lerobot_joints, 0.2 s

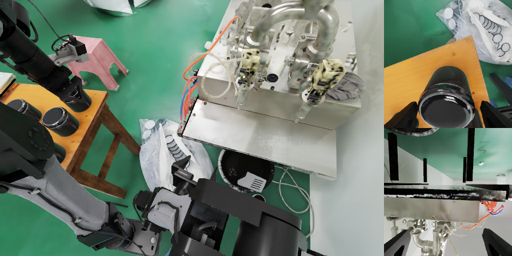R joints 77 125 66 -45 71 -75, 221 41 27, 89 -30 -33, 31 95 -2, 91. L joints 31 111 120 -91 2 53, 325 425 215, 10 4 -99, -37 -93 -8, 80. Camera 51 -1 582, 47 15 -87, 16 -98 -8
{"right_j1.pos": 77.0, "right_j2.pos": 124.5, "right_j3.pos": 66.0, "right_j4.pos": -45.4, "right_j5.pos": 70.6, "right_j6.pos": -75.4, "right_grip.pos": 98, "left_j1.pos": 31.2, "left_j2.pos": 111.5, "left_j3.pos": 119.8, "left_j4.pos": -91.5, "left_j5.pos": 1.8, "left_j6.pos": 52.9, "left_grip.pos": 87}

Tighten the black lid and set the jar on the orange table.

{"right_j1.pos": 77.0, "right_j2.pos": 124.5, "right_j3.pos": 66.0, "right_j4.pos": -45.4, "right_j5.pos": 70.6, "right_j6.pos": -75.4, "right_grip.pos": 100, "left_j1.pos": 31.2, "left_j2.pos": 111.8, "left_j3.pos": 120.7, "left_j4.pos": -92.1, "left_j5.pos": 1.3, "left_j6.pos": 52.9, "left_grip.pos": 88}
